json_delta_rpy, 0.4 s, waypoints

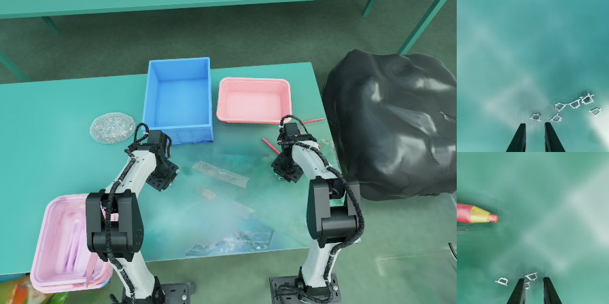R 369 -220 17, -1 0 -100, -67 -74 1, 18. L 369 205 24, -1 -1 -100, 80 -60 0, 18. Camera 47 -16 899, 44 -1 -90, -6 -100 -2

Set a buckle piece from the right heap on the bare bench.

{"right": {"position": {"x": 3.8, "y": 0.3, "z": -5.6}, "rotation": {"roll": -0.1, "pitch": -0.4, "yaw": -0.2}}, "left": {"position": {"x": 0.6, "y": 0.9, "z": -11.3}, "rotation": {"roll": 0.4, "pitch": 0.5, "yaw": -1.5}, "grip": 0.19}}
